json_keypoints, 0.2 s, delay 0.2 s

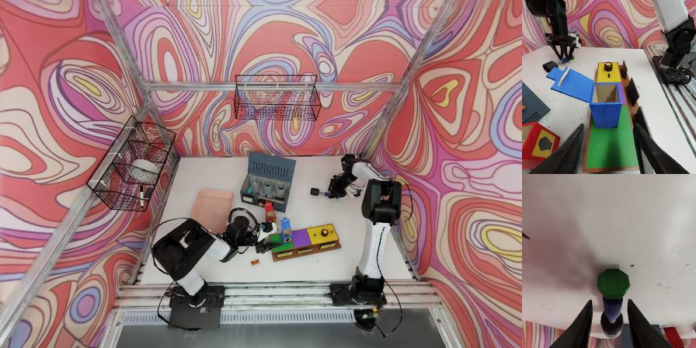R 452 -302 27, 8 28 -96, -97 24 -1, 41. L 197 -3 82, 15 -94 -31, -99 -16 0, 57. Camera -121 64 886, 64 -1 -77, -1 -100 0
{"right": {"points": [441.8, -335.7, 141.7, 481.3, -309.4, 27.3, 422.0, -294.9, 26.5]}, "left": {"points": [179.2, 109.9, 118.3, 159.3, -9.0, 81.5, 235.0, 3.1, 81.7]}}

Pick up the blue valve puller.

{"right": {"points": [441.5, -333.6, 134.4, 479.1, -307.3, 19.4, 419.6, -292.8, 19.5]}, "left": {"points": [179.2, 109.7, 118.1, 159.2, -9.1, 81.4, 235.1, 2.9, 81.5]}}
